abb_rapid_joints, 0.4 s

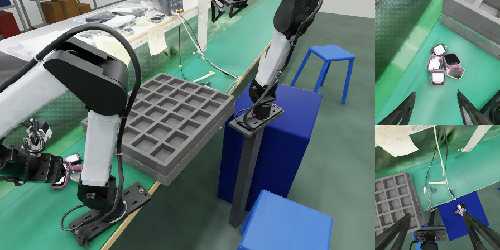R joints -13 76 98 -85 -5 -11, 270 -358 307, 47 -1 -88, -1 -100 0, 92. L joints 57 72 41 -65 33 101, 164 395 79, 41 -36 -84, -67 -75 -1, 74. Camera -402 403 581, 59 -51 -62, -65 -76 0
T_ROB_R: MoveAbsJ [-13.3,76.4,98.4,-85.0,-5.3,-11.0], vmax, fine, tool0;
T_ROB_R: g_MoveTo 91.8;
T_ROB_L: MoveAbsJ [57.1,72.0,41.0,-64.6,33.2,100.7], vmax, fine, tool0;
T_ROB_L: g_MoveTo 74.2;

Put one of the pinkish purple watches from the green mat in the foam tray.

T_ROB_L: MoveAbsJ [57.5,79.7,33.4,-52.9,39.6,103.4], vmax, fine, tool0;
T_ROB_L: g_MoveTo 73.5;
